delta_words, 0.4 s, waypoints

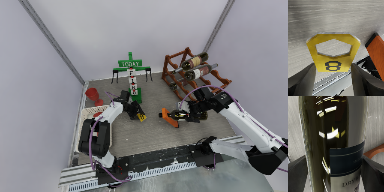R 271 649 274, -43 90 9, -1 -10 100, 74. L -29 750 314, 55 82 17, 73 -56 38, 51. Camera 824, 0 84 54, 100 1 0

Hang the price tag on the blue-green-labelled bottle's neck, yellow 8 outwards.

R tipaway 0 close 5 L right 9 up 34 away 2 tipaway 19 cw 17 tipright 8 close 7
